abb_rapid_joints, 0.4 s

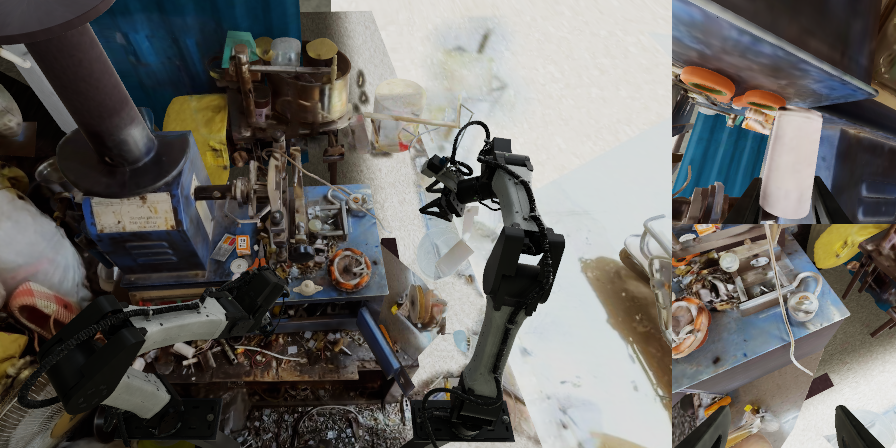R joints -10 123 112 -67 -49 -74, 469 -264 164, 26 71 -65, 94 -35 -1, 67. L joints -45 86 35 -11 -49 110, 295 194 64, 76 31 -57, -51 83 -23, 32. Camera -142 -29 933, 57 -1 -82, 0 -100 2
T_ROB_R: MoveAbsJ [-9.9,123.1,111.5,-66.6,-48.6,-74.0], vmax, fine, tool0;
T_ROB_R: g_MoveTo 67.5;
T_ROB_L: MoveAbsJ [-45.2,86.1,35.1,-10.6,-49.2,109.6], vmax, fine, tool0;
T_ROB_L: g_MoveTo 31.9;

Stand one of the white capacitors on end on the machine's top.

T_ROB_L: MoveAbsJ [-46.0,86.6,35.0,-10.9,-49.7,108.8], vmax, fine, tool0;
T_ROB_L: g_MoveTo 21.1;
